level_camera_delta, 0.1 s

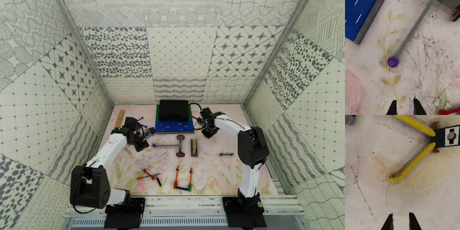R 247 811 500, 15 97 20, 78 -24 58, 18. L -163 746 394, 38 89 25, 52 2 -85, 19. Camera 877, -1 77 64, 100 1 0

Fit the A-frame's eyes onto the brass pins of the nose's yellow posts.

R489497523499454482505 L500500500500500500499
